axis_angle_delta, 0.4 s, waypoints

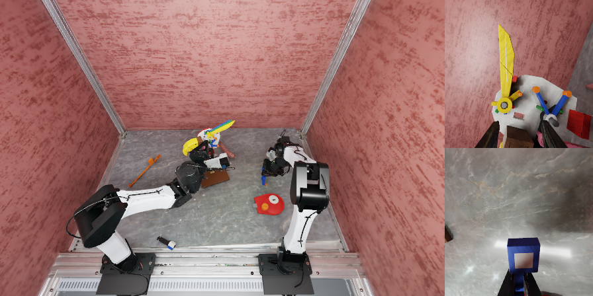R 391 -275 60, 13 36 -93, -7 -93 -37, 7. L 385 0 281, 96 -27 5, -3 -29 -96, 42. Camera -124 -60 889, 64 0 -77, 0 -100 0

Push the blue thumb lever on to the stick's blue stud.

right position: -0.2 1.4 4.3; rotation: -0.53 -0.83 0.14 17.6; gripper: 0.0
left position: 0.4 -0.8 -0.2; rotation: -0.40 0.62 -0.67 13.3; gripper: 4.2
